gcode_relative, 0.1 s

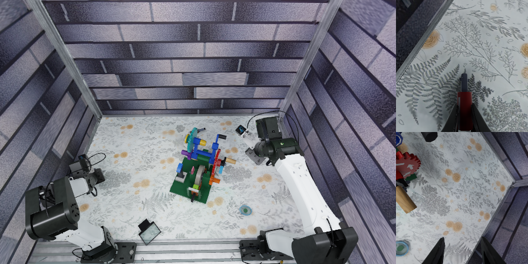R 316 -276 257, 55 -3 -83, 58 -71 41, 46. L 324 463 30, 58 27 -77, 43 -90 1, 16. Camera -115 -36 903, 63 -1 -78, -2 -100 0

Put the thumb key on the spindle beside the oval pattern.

T1 G91 G1 X0.0 Y0.0 Z0.0 A0.0 B0.0 C0.0 S46.5
T2 G91 G1 X0.8 Y-0.2 Z0.7 A0.0 B-0.1 C-0.1 S0.0
